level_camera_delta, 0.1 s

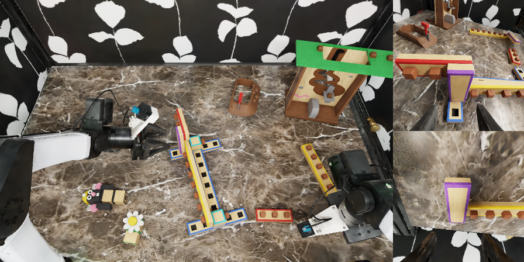R 356 629 144, 35 93 9, -22 -2 98, 57. L -95 615 356, 91 37 17, 24 -15 -96, 48. Camera 712, -1 85 53, 100 1 0

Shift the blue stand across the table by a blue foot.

R505519499499499496501 L500500500500500500501
